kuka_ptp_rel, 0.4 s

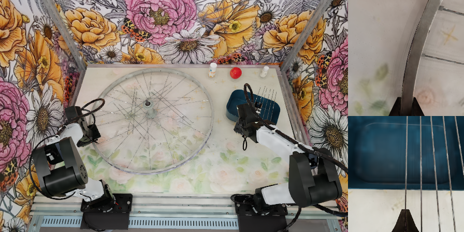R joints 14 83 43 -22 20 34, 324 -286 75, 50 -24 -83, -42 -91 1, 1. L joints 23 87 43 -28 1 -6, 277 420 36, 30 11 -95, 48 -87 6, 13. Camera -124 29 928, 51 1 -86, 2 -100 -1

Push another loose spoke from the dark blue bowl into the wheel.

R: PTP_REL {A1 2.14, A2 -5.59, A3 2.84, A4 -9.43, A5 0.99, A6 2.10}
R: GRIP(0.0)
L: GRIP(8.3)
